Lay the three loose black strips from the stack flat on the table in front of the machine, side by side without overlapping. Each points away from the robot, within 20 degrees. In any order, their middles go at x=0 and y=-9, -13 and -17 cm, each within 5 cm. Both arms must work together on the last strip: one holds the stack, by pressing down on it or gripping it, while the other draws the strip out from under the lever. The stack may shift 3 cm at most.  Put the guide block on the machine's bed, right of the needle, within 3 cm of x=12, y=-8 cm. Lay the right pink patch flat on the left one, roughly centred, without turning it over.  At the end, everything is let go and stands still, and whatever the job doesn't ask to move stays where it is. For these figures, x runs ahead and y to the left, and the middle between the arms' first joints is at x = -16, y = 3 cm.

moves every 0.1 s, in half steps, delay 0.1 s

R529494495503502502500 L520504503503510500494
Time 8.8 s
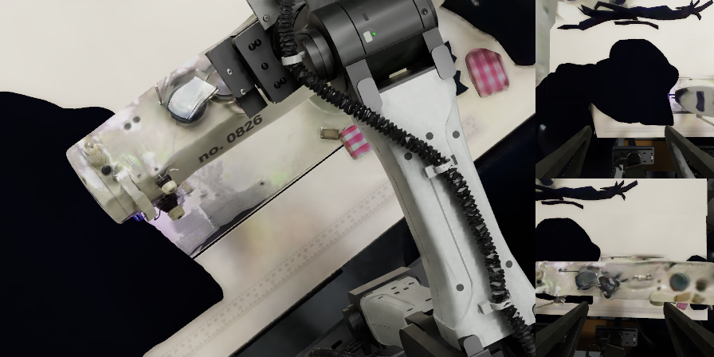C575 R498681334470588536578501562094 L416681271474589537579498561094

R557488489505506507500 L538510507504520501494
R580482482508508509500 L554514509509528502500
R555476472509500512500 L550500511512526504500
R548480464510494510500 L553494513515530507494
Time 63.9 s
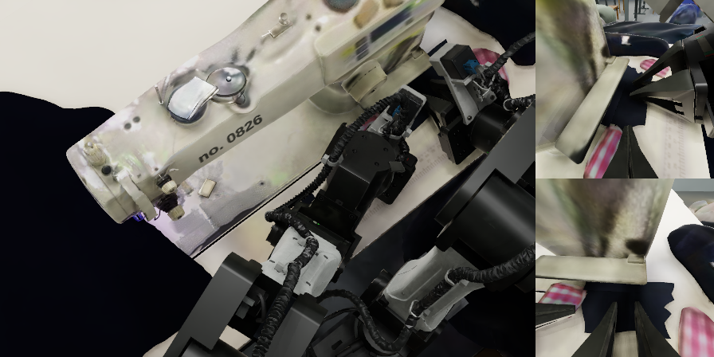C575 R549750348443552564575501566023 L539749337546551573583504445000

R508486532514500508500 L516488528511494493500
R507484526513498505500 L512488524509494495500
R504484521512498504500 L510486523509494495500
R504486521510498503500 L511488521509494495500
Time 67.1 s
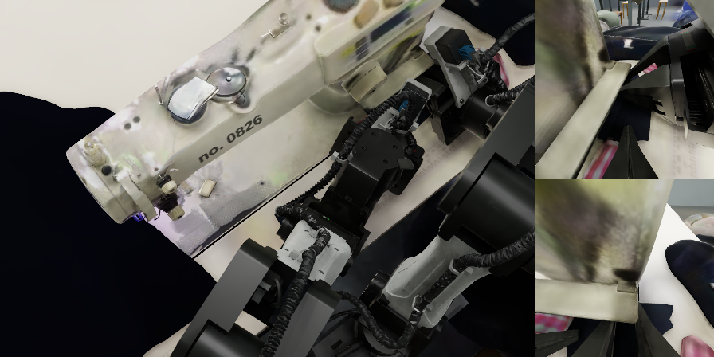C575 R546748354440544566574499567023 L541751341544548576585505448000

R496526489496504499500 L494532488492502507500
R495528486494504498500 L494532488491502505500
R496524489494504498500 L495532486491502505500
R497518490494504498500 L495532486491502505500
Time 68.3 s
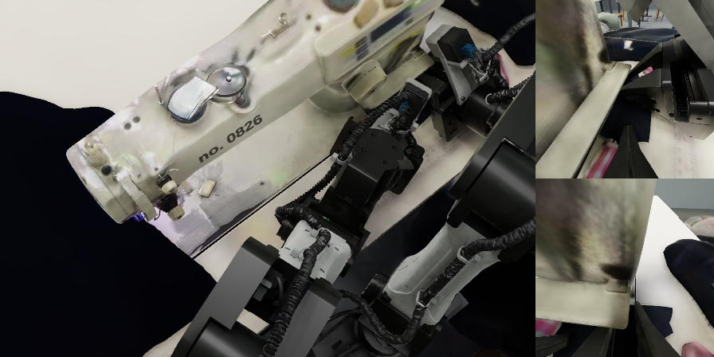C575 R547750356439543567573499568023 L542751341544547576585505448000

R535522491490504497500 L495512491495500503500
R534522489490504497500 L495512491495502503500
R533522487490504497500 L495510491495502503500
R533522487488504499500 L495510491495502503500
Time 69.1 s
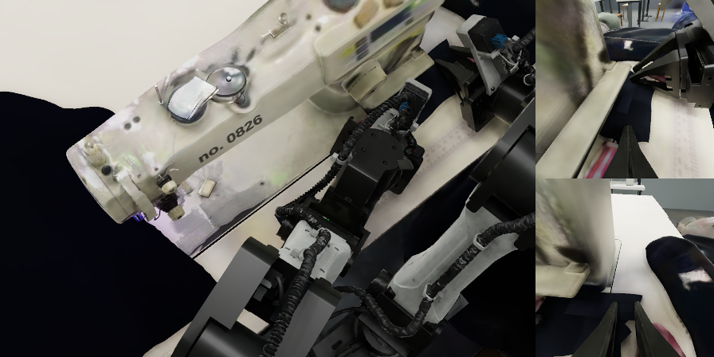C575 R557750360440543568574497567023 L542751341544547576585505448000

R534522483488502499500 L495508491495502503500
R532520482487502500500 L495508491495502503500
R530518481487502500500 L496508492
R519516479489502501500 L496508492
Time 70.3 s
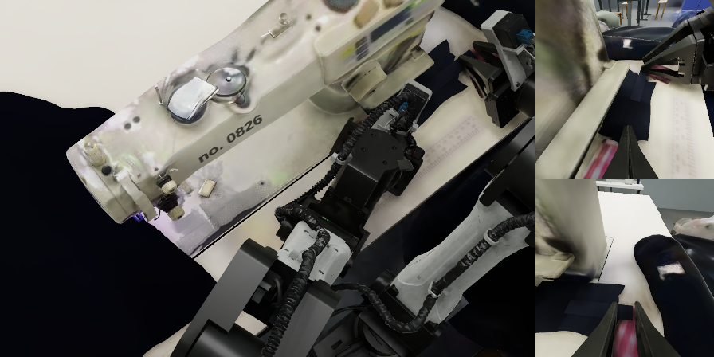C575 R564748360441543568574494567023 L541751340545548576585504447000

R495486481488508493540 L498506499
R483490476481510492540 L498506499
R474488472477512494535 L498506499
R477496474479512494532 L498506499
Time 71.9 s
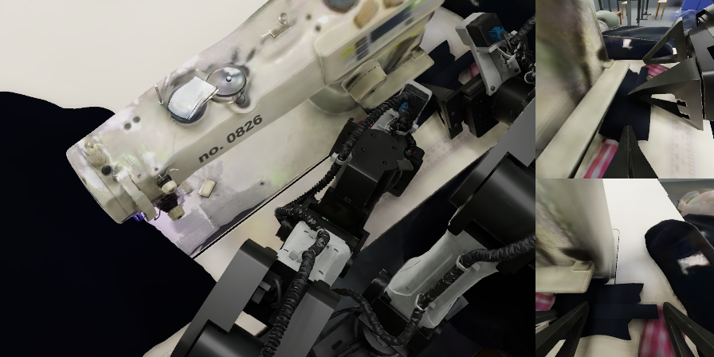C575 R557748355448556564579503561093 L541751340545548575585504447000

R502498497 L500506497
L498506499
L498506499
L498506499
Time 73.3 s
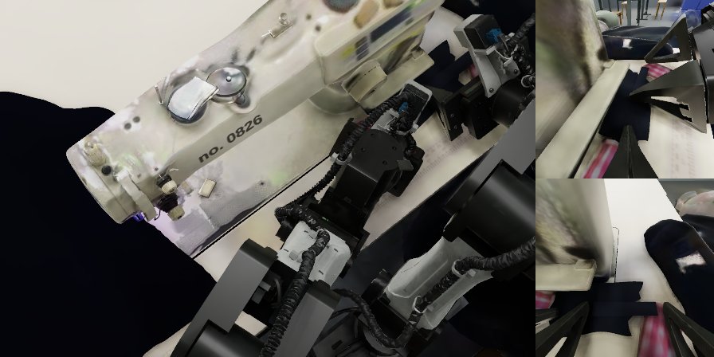C575 R557748355450558565579500561093 L541751340545548575585504447000

L498506499
L500506497
L500504497
L498506499
L498506499
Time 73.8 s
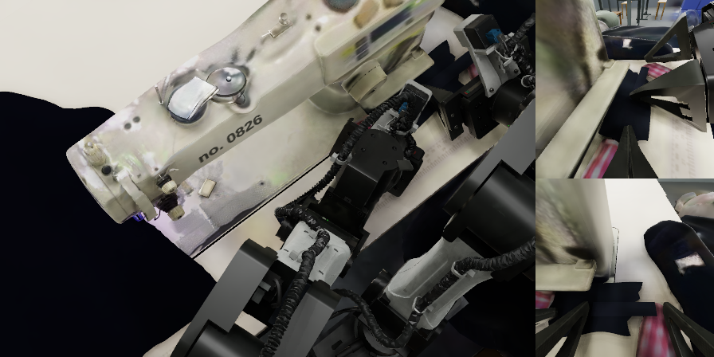C575 R558748355451557565579499561093 L541751340545548575585504447000

R503500500 L498506499
R504502498498500503500 L498506499
R504502498 L498506499
R504502498 L498504499
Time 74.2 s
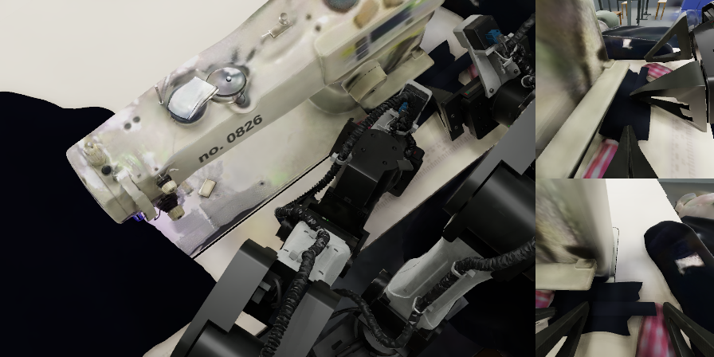C575 R558748355451557565579498561093 L541751340545548575585504447000

L498506499
L498506499
R500506500496500505500 L498506499
R498512499494500508500 L498506499
R498520496491500508500 L498506499
R497528495490500510500 L498504499
R495534493487502513500 L498506499
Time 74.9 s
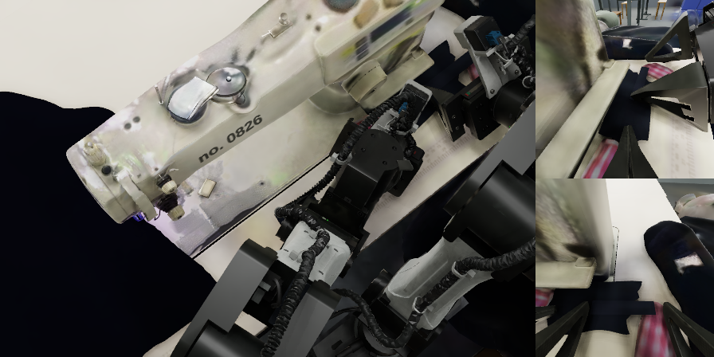C575 R558749355451558565579498561093 L541751340545548575585504447000

R493534492487502513500 L498506499
R497526495490502510500 L498506499
R498520496491502508500 L498506499
R498518496493502509500 L498506499
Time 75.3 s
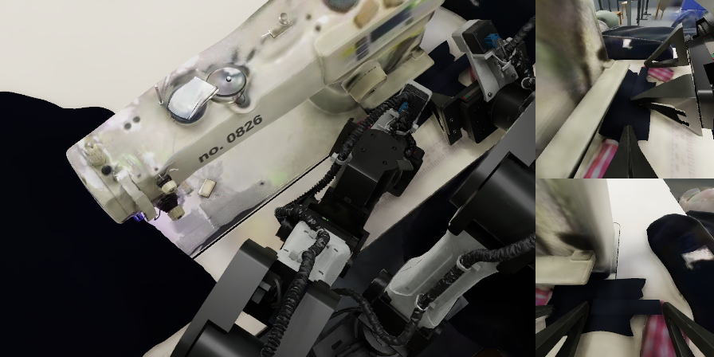C575 R557751354450558564579501562093 L541751340545548575585504447000

R498518496493502509500 L498506499
R498518496491502508480 L498506499
R498518496491502508481 L498506499
R500518497493502505488 L498504499
R499518494492502504488 L498506499
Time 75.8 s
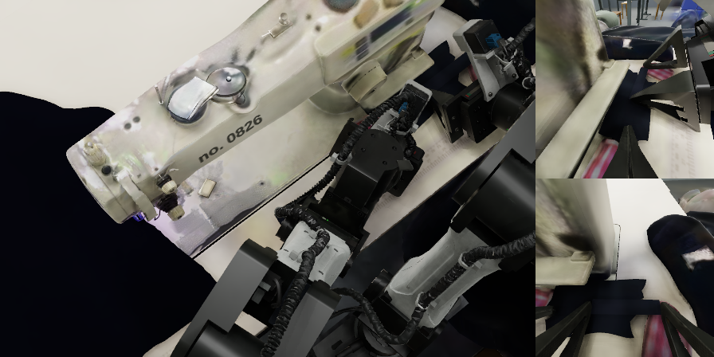C575 R557751354448557564579502562086 L541751340545548575585504447000

R499516494492502501488 L498506499
R506486499501502493490 L498506499
R512454507510502485490 L498504499
R512456507508502486490 L498506499
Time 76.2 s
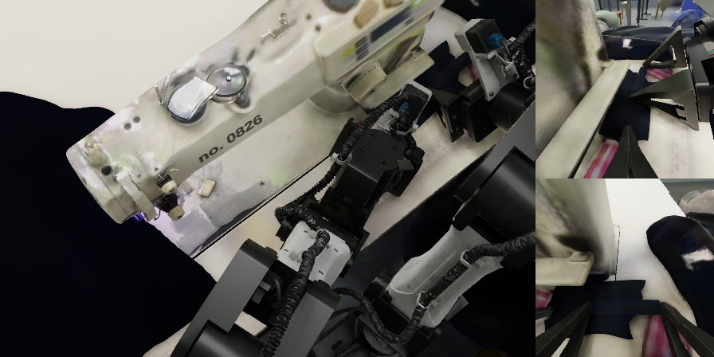C575 R557751355448556564579503562086 L541751340545548575585504447000

R511458506508502486490 L498506499
R506468505506500492490 L498504499
R505474504505500494490 L498504499
R505474504505500494490 L498504499
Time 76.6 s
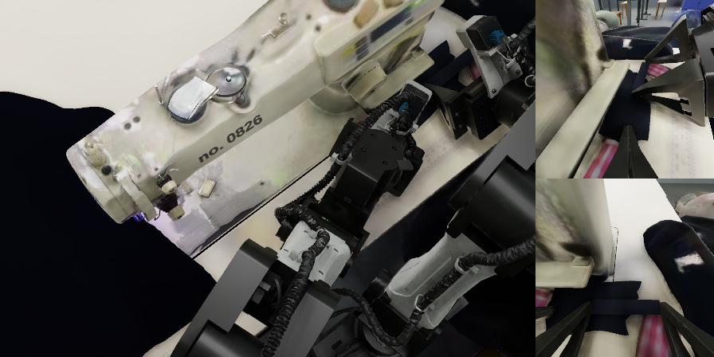C575 R558749355450557565579499561086 L541751340545548575585504447000

R505474507506500492490 L498506499
R505476507506500492490 L498506499
R503482505504500495490 L500506497
R502492504 L500506497
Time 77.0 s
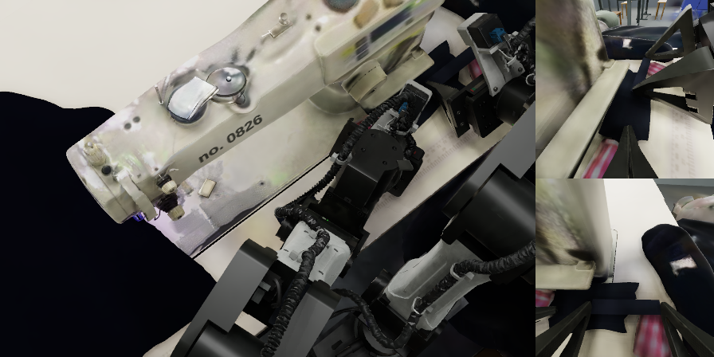C575 R559746355451557566579496561086 L541751340545548575585504447000

L498506499
L498506499
L498504499
L498506499
R502500497 L498506499
R505498494 L498504499
R506498489497498500490 L503478505508500496500
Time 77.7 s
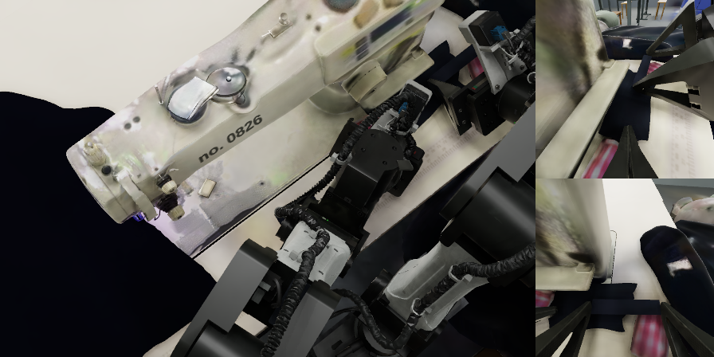C575 R559746355452557566579496561086 L541751340545548575585504447000

R510498487 L510452513515500491500
R511498486497498498490 L509454512515500491500
R508500483496496499490 L509456515515498491500
R504502482496496499490 L506458515513498493500
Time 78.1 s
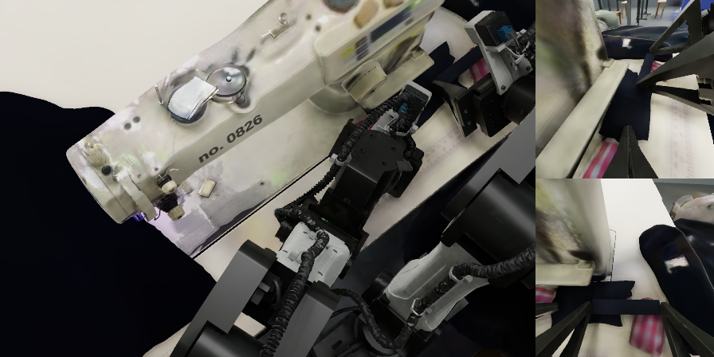C575 R560745354451558565579497561086 L541751340545548575584504447000

R506500482496496499490 L508458516513498493500
R505504481496496499490 L508458516515498491500
R505502481496496499490 L508456516515498491500
R505502481496496499490 L508458516513498493500
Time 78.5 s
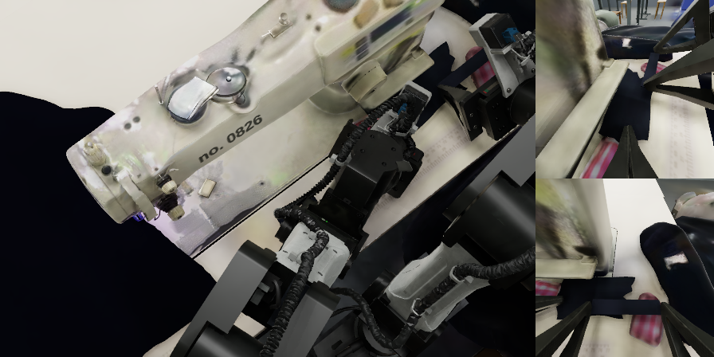C575 R562744353451559564578498562086 L541751339545548575584504447000

R505502481494496501490 L508458516513498493500
R505500481496496502490 L506460515513498493500
R502500481496496502490 L506460515513498493500
R499502479496494502490 L509456505513498493500
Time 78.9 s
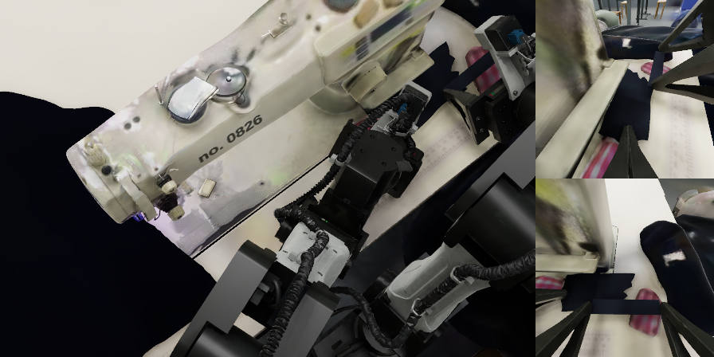C575 R563743351451560563578498563086 L541751339545548575584504447000

R496502479495494503490 L509450495513500493500
R488500473493490502490 L494440478509500495500
R480498464492488501490 L477436467507498495500
R454498451493482499490 L461438462504498495500
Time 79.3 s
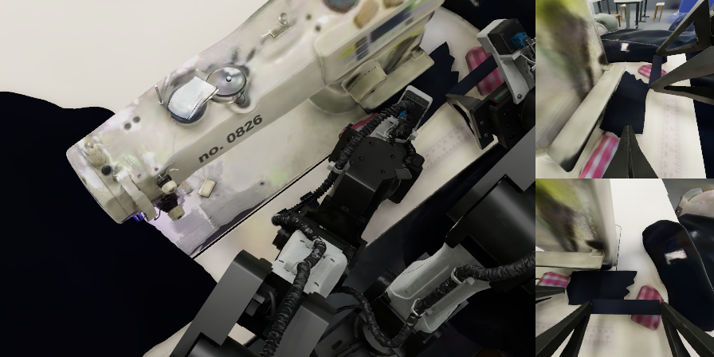C575 R563742349449561560576500565086 L541747336546546576584504446000

R434496441494476498490 L452448460501498498500
R416496435494472498490 L446464458497498500500
R427504443492478501490 L457484471494498501500
R422510441490474503490 L455490467492500504500
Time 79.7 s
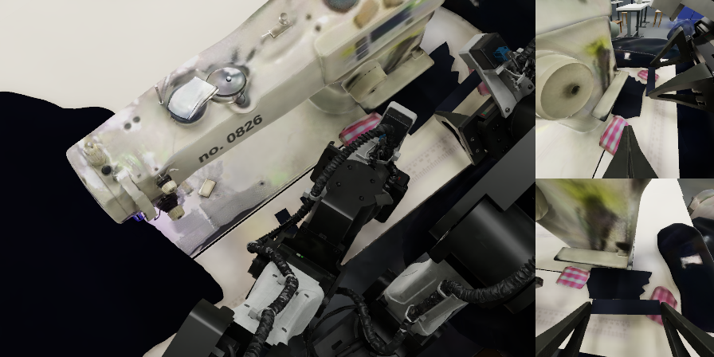C575 R557739343446564555570498571086 L534737329546544577585504447000

R418510436490472500490 L449492458490502503500
R407510427490468500490 L436490445489502504500
R424508438490474503490 L454490461492502504500
R428508439490472503490 L454490464492504504500
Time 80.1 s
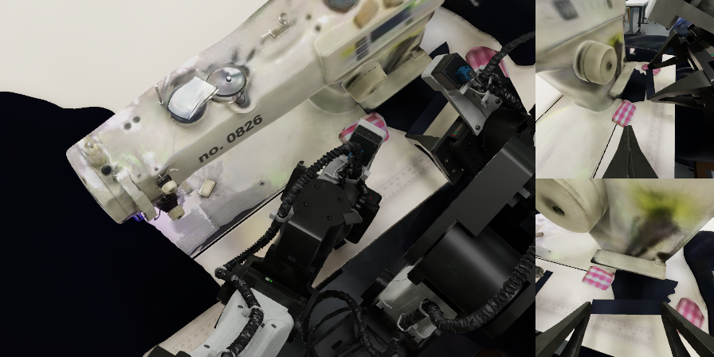C575 R547739336442566547561497579086 L525734322544546577586503448000

R426512435489470501490 L448496459489506504500
R414510428487464500490 L432500447485504506500
R430508437489472501490 L451498462488504506500
R437510438489472501490 L458500457489508504500
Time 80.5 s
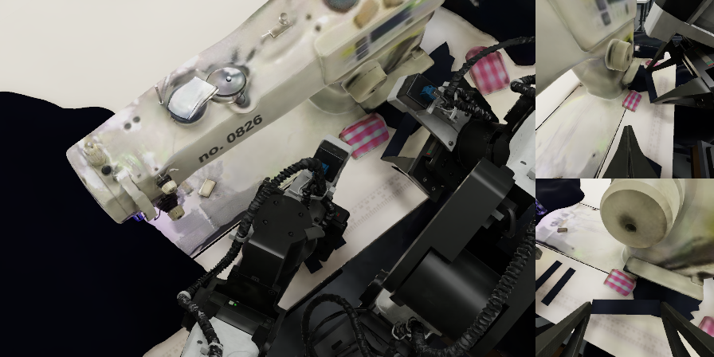C575 R538738330438569538549496587086 L515730316543548576586503449000

R438512434487470500490 L451508449485510506500
R428512426486466499490 L435510437484508508500
R442510437487472500490 L456504453486508505500
R446512435487472500490 L461512449486510505500
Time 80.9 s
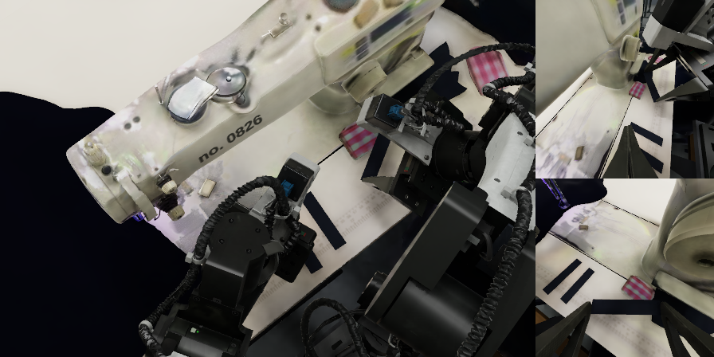C575 R531738324436572529537495593086 L506727310543550575586503449000

R448514434487472500490 L454526441482510506500
R441514423486466499490 L441530429479508507500
R452512435487474500490 L460520444484510505500
R456512436487472500490 L462526448482510506500
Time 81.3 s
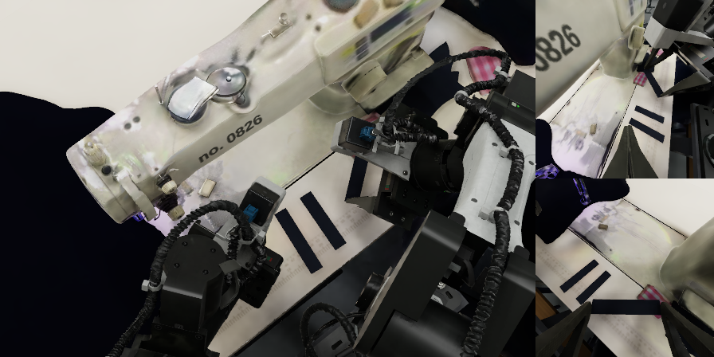C575 R525738318436574519523495597086 L497726303542553574586504449000

R456516436486470499490 L456538443478512508500
R451516429486466499490 L439544435477510510500
R461514436487474500490 L459534445482510506500
R464516439487474500490 L464532442481512505500
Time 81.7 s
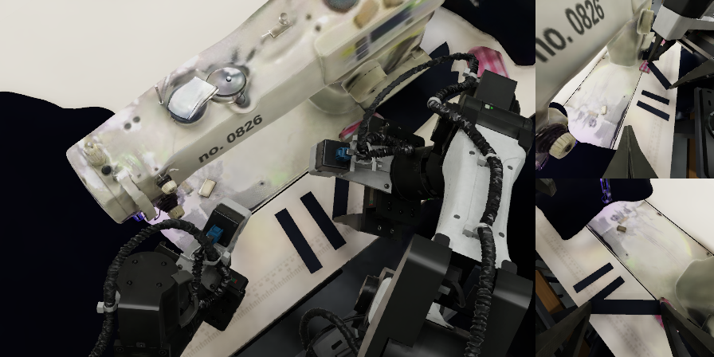C575 R520739313436576510509495599086 L486728297539558572586505449000

R464518439488472499490 L460534438478514506500
R459520435487466497490 L445534431476512504500
R469516443488474499490 L466528443480512502500
R472518445488474499490 L475516438482516496500
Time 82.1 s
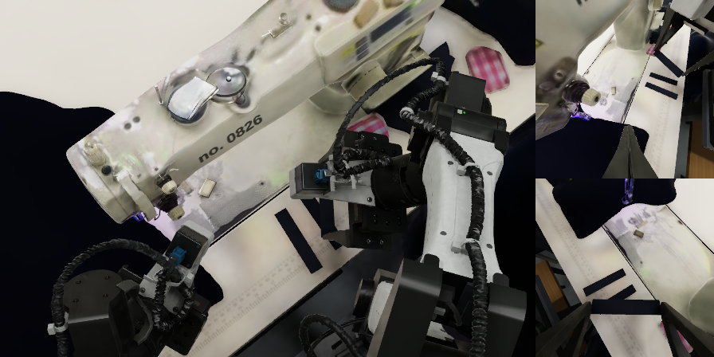C575 R515740309437578501495494600086 L476731290535564568587506450000

R470520444490472497490 L473504433487516495500
R466522440490466497490 L457494428488510493500
R475520450490476497490 L481486447492514491500
R479522456492476497490 L493468447501514486500
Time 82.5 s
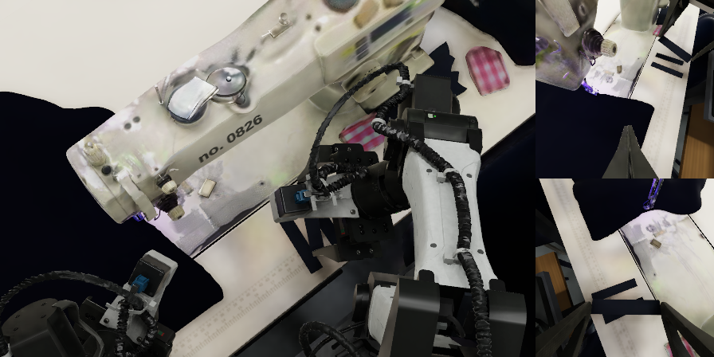C575 R510741304439579492480494598086 L466734281532569565587504452000

R479524456495474496490 L498456440508510481500
R474524455495472496490 L490448439512504479500
R483522464495478496490 L505450451510508480500
R480528467498478496490 L526462470508514481500
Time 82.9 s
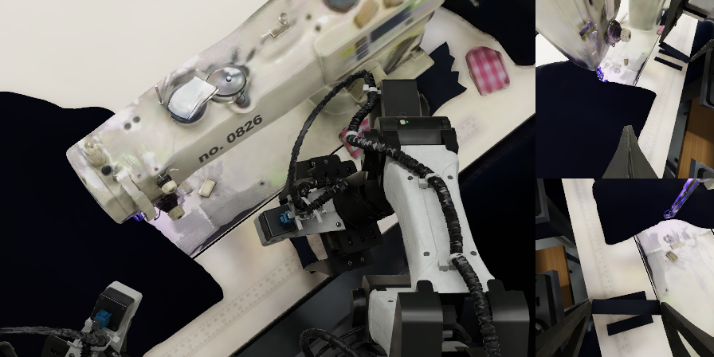C575 R506742299442580484466495594086 L459730273531566568589505455000

R479534468500478497490 L536474483505516481500
R477536467498478499490 L533478490502512481500
R486530476498486499490 L525478497502508484500
R489528481497492500490 L520478498502504484500
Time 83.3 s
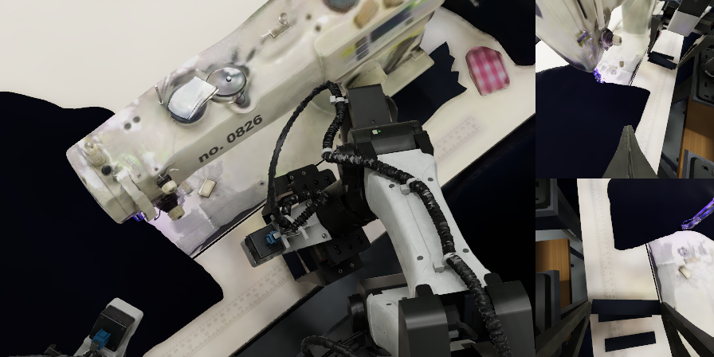C575 R503744296445581478454493589086 L460728271535564568587505451000

R489528481496494499490 L516480500501502483500
R489530479494494501490 L514484498500502484500
R489530479494494501490 L511492499499502489500
R489530479493494502490 L510496497498500493500
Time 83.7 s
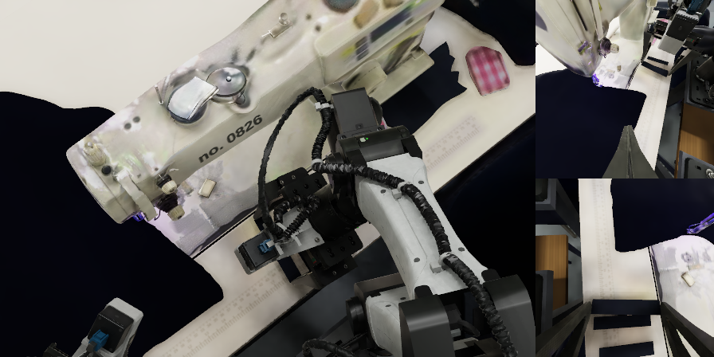C575 R501746296446581478450490586086 L462726271539562568586502449000

R489530479492494501490 L504498498
R490526480492496501490
R493520479492498501490
R496516482492500501490
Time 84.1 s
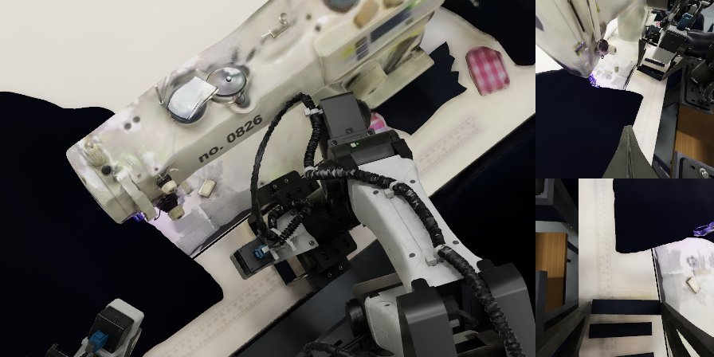C575 R500748295447581477448489585086 L463726271541561568586499449000

R498516480490500503490
R499516479489500501490
R500514477489500501490
R498510483492500501490
